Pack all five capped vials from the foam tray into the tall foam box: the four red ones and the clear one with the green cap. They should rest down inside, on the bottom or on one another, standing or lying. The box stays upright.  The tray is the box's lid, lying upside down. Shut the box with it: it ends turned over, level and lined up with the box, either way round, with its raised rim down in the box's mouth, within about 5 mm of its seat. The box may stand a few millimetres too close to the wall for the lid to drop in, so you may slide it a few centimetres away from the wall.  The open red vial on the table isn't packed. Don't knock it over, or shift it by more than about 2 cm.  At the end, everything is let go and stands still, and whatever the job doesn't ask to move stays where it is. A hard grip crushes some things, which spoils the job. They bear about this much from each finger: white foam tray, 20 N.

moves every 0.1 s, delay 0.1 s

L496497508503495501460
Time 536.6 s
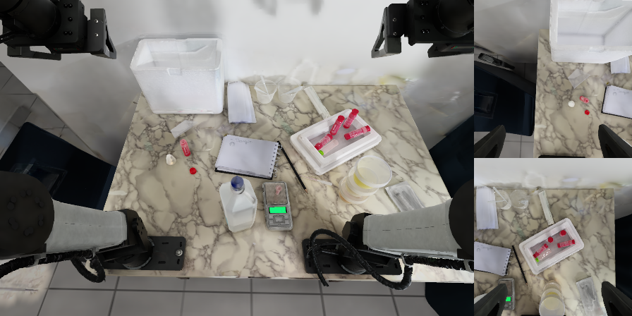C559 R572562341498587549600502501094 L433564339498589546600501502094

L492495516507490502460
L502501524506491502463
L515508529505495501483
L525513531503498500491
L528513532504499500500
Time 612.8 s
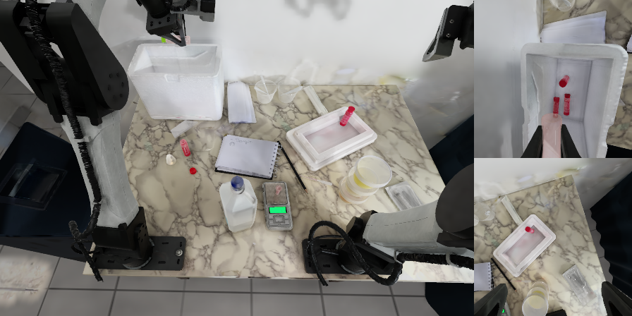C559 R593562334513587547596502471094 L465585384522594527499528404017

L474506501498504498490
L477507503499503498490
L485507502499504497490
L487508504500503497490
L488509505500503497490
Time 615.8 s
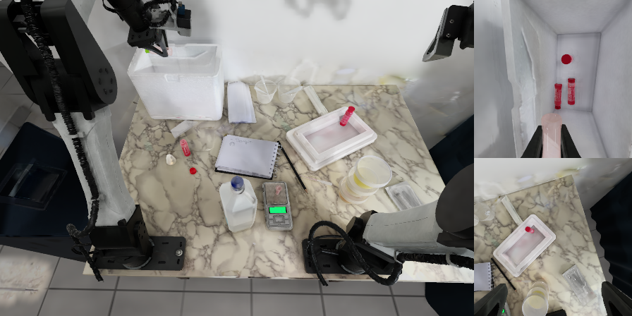C559 R593562334513587547596502471094 L452594387523594524497526403017

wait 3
L499510507502500501490
L499520513503500501490
L499535513500500501490
L498544511498501501490
L499549510496501502490
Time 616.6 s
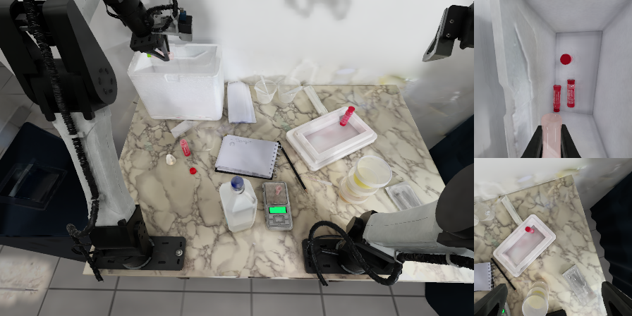C559 R593562334513587547596502471094 L452599387523594523497525403017

L499556506494501502490
L499563503492500501490
L499565497489500501490
L499561493489501501490
L499555493489501501490
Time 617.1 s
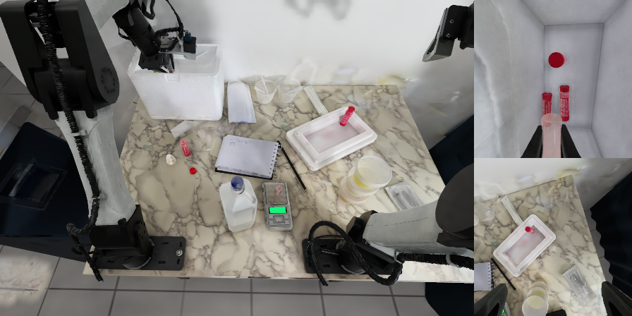C559 R593562334513587547596502471094 L452613386524596516497517402017

L499553493489501501490
L499546495491501501490
L499541495492500501490
L499532495494500501490
L499527497495501502490
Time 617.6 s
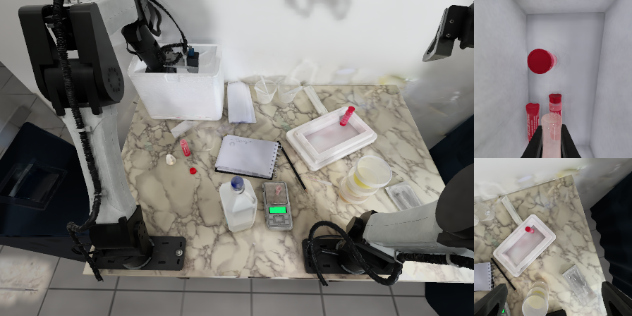C559 R593562334513587547596502471094 L452623385524597509497510401017

L499525496495501502514
L499525496495501502512
L500511495496501501510
L500497493496501500500
L500477495500500500500
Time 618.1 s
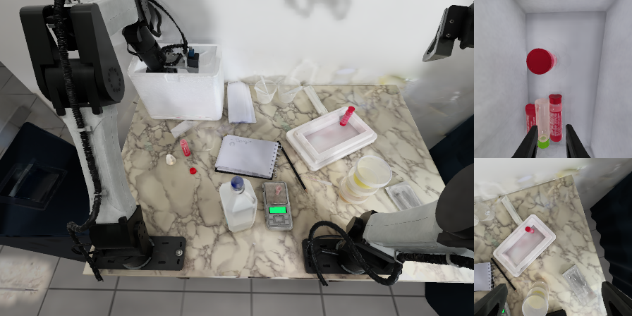C559 R593562334513587547596502471094 L452623385524597509497510401028

L501458497503500500500
L508443492505498499500
L516431485505497498500
L528424479505496496500
L538423479504495494500
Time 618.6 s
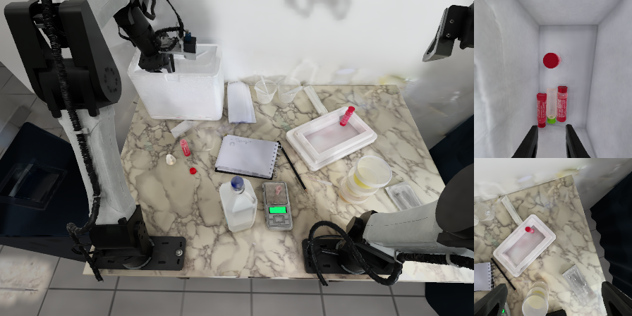C559 R593562334513587547596502471094 L453609385524596514499515401028

L553434482503495491509
L561444485502494489509
L558459489501493488505
L553468493502493488500
L548473497503493488500
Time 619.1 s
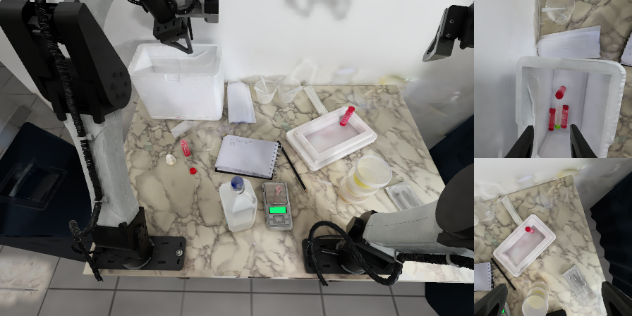C559 R593562334513587547596502471094 L474587383532592523505523403037

L535477500504494491500
L538479499504495491500
L542482498504495490500
L550484496503495489500
L542486496503496490500
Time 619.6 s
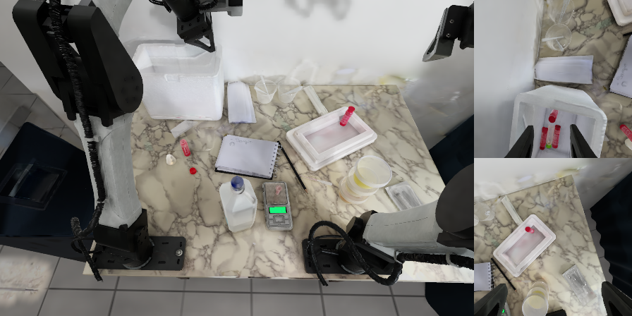C559 R593562334513587547596502471094 L486585381536591522511520403037

L542488496503496489500
L542489497503495489500
L549488496503496488500
L544486498504497489500
L544487497504497489500
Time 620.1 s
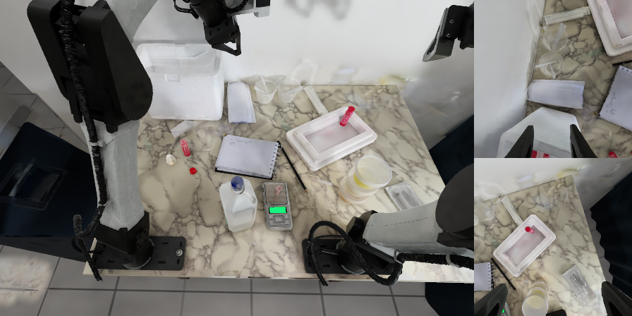C559 R593562334513587547596502471094 L501586378542588522515517403037

L543490496503495489500
L548492494503495488500
L541489496504496489500
L541491498504496490500
L542493500504495490500
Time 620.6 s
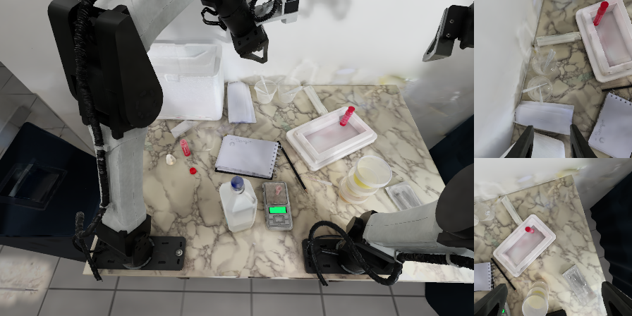C559 R593562334513587547596502471094 L517589374548585521520513403037

L547499498503495490500
L539500499503496492500
L538506500503495493500
L537512503503494494500
L542520502502493495500
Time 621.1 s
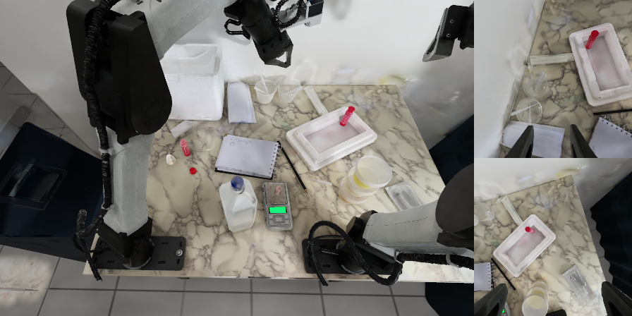C559 R593562334513587547596502471094 L529590371553582522523511403037

L536516504502494496500
L538518503502495496500
L539523503501495496500
L545526500500495495500
L539524499500496496500
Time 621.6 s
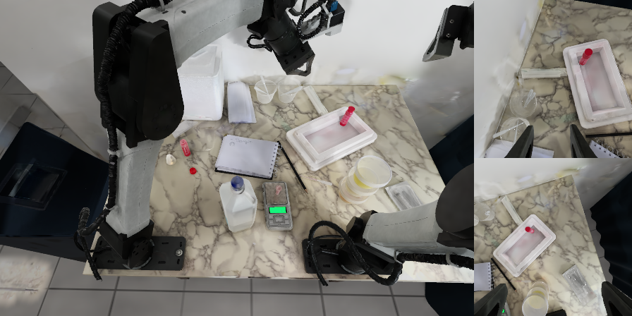C559 R593562334513587547596502471094 L542594368556580523527509404037

L541521500501496495500
L543517502502495494500
L549515502503495493500
L542511503504496493500
L543509502504496493500
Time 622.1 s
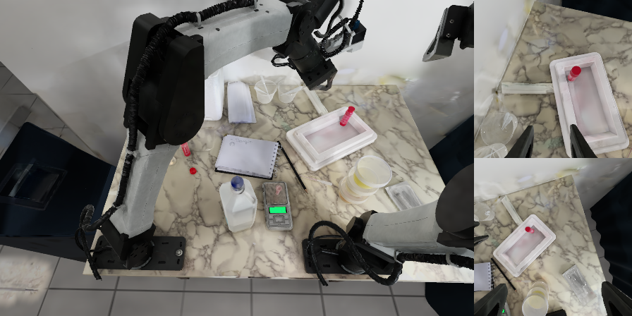C559 R593562334513587547596502471094 L557603362558579520528504404037

L543508503503496492500
L547512503503497493500
L542514501502497494500
L536515502502498495500
L530513504503498496500
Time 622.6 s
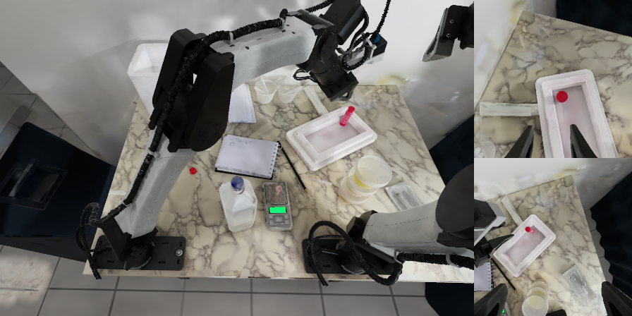C559 R593562334513587547596502471094 L568608360561577519528501404037

L528510507504498495500
L526510507504498496500
L524509505503498496500
L523508505503498496500
L520508504503498497500
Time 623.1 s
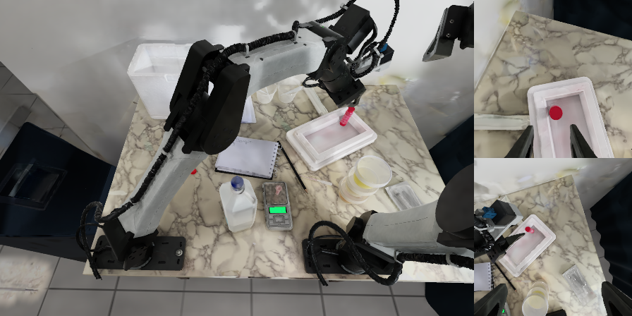C559 R593562334513587547596502471094 L575612360562577518528499404037

L518506505504498497500
L515507505503499497500
L513509505503498498500
L512511505503498498500
L512509505503498498500
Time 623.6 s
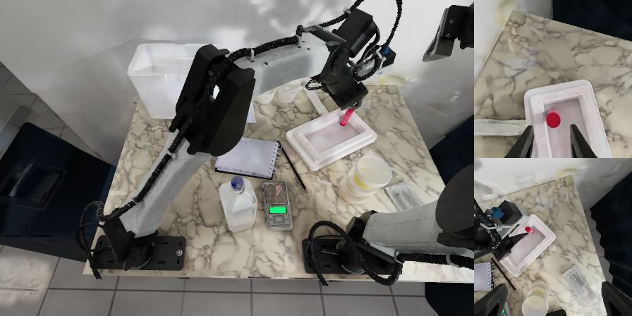C559 R593562334513587547596502471094 L576614359562577517528499404037

L512507505503499498500
L512506505504499498500
L512505505504499498500
L511504505504499498500
L511504505504499498500
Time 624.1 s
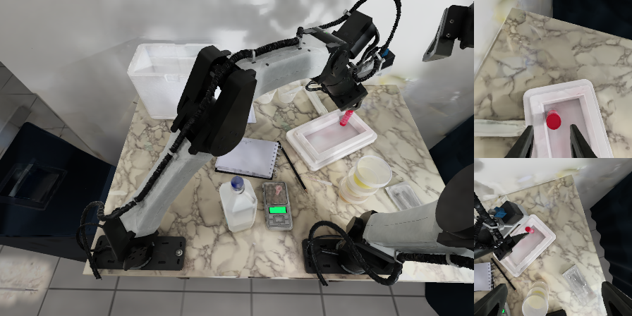C559 R593562334513587547596502471094 L576615360562577517528499404037

L510504504503499498500
L507501503503499498500
L505498503502499498500
L502496503
L500498502
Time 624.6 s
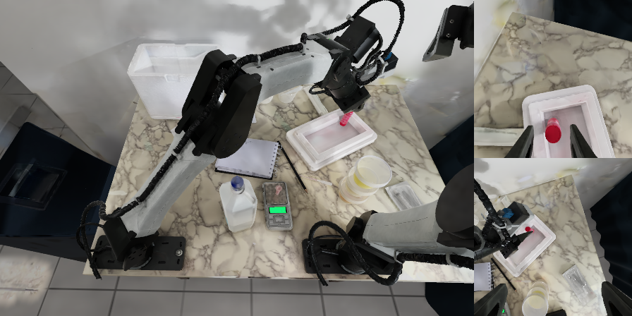C559 R593562334513587547596502471094 L579616360563575520528501404037

hold
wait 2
L498512499498500502500
L498525499497500504500
L498531499496500504500
L498534499496500505500
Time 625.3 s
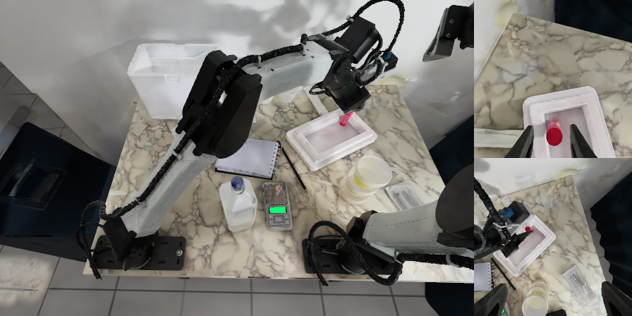C559 R593562334513587547596502471094 L579620361562576519529501404037

L498526499497500504500
L498516500
L499507500499500501472
L499504500500500501472
L499504500500500501485
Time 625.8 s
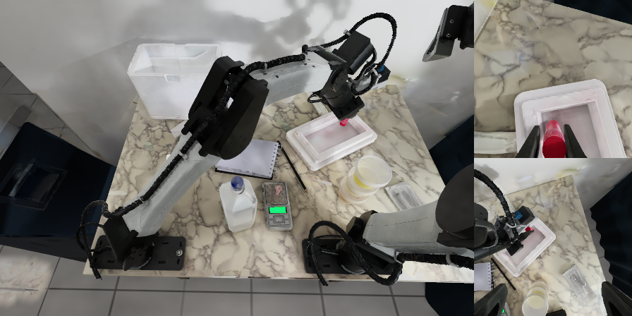C559 R593562334513587547596502471094 L579625360560578518529499404021

L499504500500500501492
L499504500499500501492
L499504499499501501492
L500490500501500498490
L500477501503500496490
L500463501505501495490
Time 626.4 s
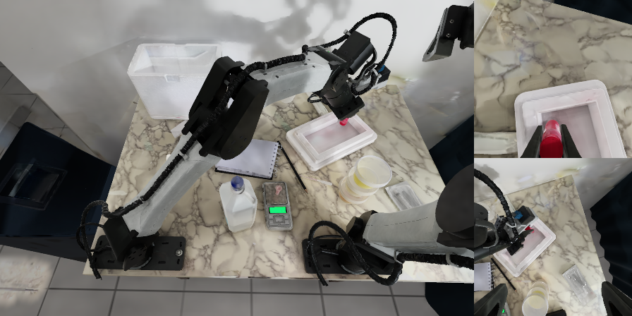C559 R593562334513587547596502471094 L579625361560578518529500404018

L499449500506501493490
L494435501508504490490
L489423502510507487490
L477424503510508488490
L469432503509508490490
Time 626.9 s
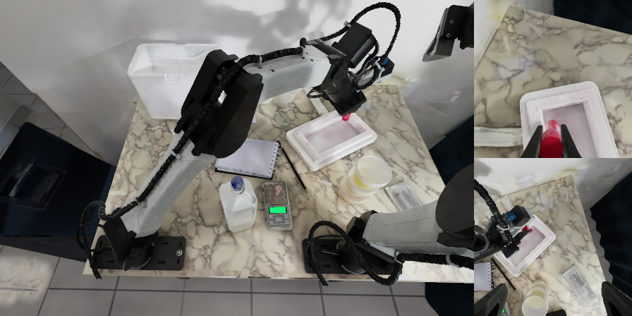C559 R593562334513587547596502471094 L578617360563575519527502404018

L459444504508507494490
L469457503506506495490
L469462498504507497490
L466465493503508498490
L457465489502508500490
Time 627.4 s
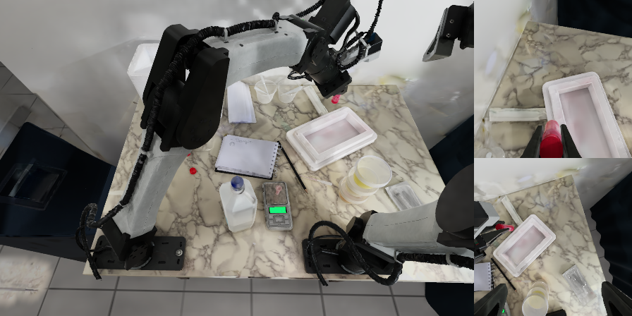C559 R593562334513587547596502471094 L565606363565573521524507403018

L462466490502507499490
L461463492503507499490
L459466490502507499490
L453469489502508501490
L461472489501507500490
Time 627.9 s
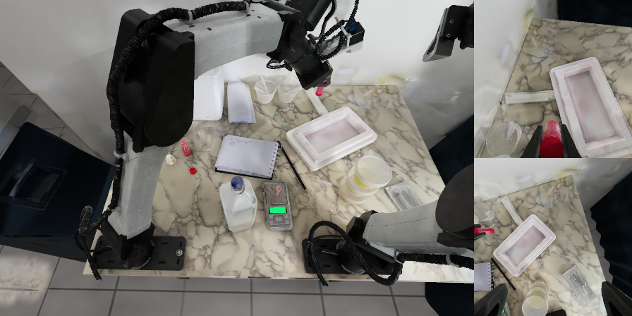C559 R593562334513587547596502471094 L553600364565573522521510403018

L461471489501508500490
L459473487501509501490
L453474486501509502490
L461476486501508501490
L461473487502508501490
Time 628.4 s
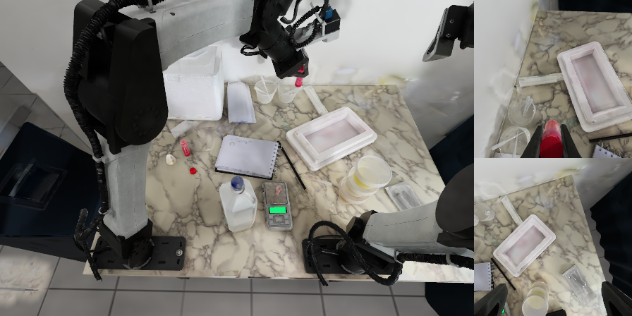C559 R593562334513587547596502471094 L537593367563574523518515403018

L461471487502509501490
L456469488502509501490
L464470488502508500490
L464466489503508500490
L463463488504510500490
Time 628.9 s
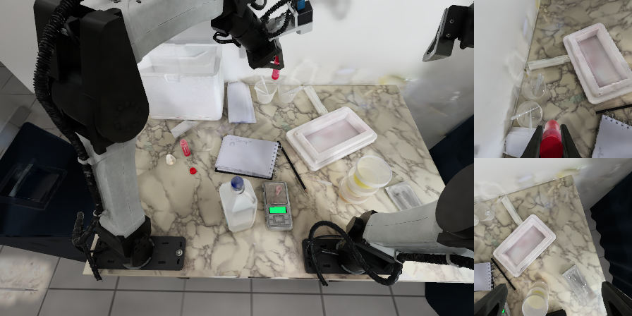C559 R593562334513587547596502471094 L524590369560577522514518402018

L457461488504510500490
L465465486503508499490
L464472488502508500490
L464477489501509502490
L459480493500509503490
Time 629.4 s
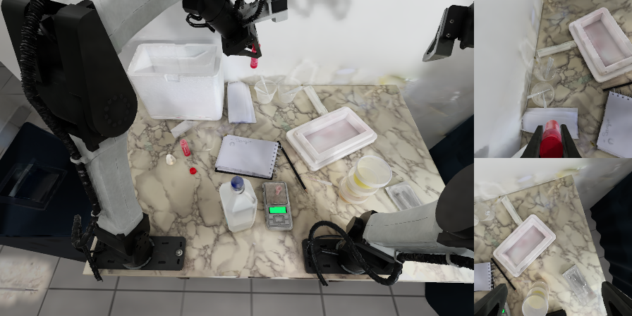C559 R593562334513587547596502471094 L511584372558578523508523403018

L467485491498508502490
L467492492497507502490
L467497492496508502490
L462495496497508502490
L470493494497507501490
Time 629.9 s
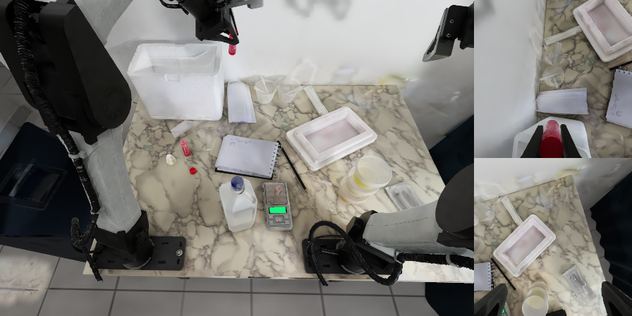C559 R593562334513587547596501471094 L498579376555580526504528404018

L468496493497506501490
L468499492497506501490
L463500495497506501490
L471500494497505500490
L470503494496505500490
